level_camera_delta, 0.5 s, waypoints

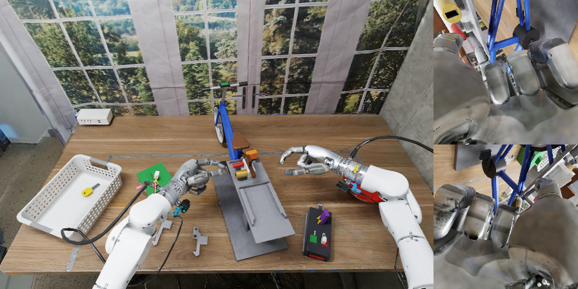R 214 656 547, -89 43 -17, 14 -9 -99, 29, tips -37 -146 238, -36 -187 239, -11 -149 138, 9 -149 135, 27 -154 126. L 20 642 531, 98 14 14, -20 54 82, 22, tips -51 152 232, -51 182 232, -27 152 133, -6 155 129, 17 164 122. Camera 850, 0 71 70, 100 0 0

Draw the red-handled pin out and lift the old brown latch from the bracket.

R435459543510490502499 L500500500500500500502
